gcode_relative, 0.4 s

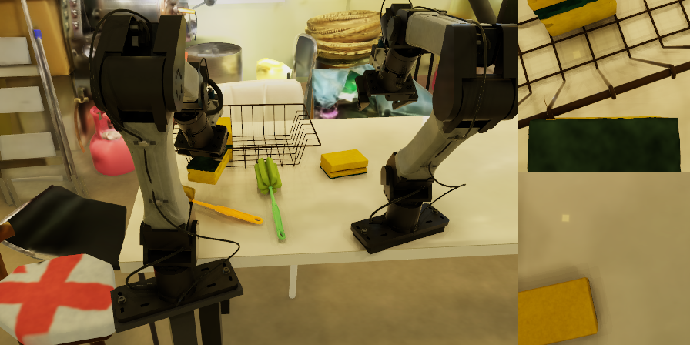R 230 -312 179, 49 -16 -85, -30 -96 1, 81. L 301 80 90, 45 -32 -83, -59 -81 -1, 54. Camera -505 286 557, 79 -32 -53, -37 -93 0

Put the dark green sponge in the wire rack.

T1 G91 G1 X-0.3 Y0.3 Z0.3 A0.2 B0.1 C0.1 S79.9
T2 G91 G1 X0.0 Y0.0 Z0.0 A0.0 B0.0 C0.0 S41.5
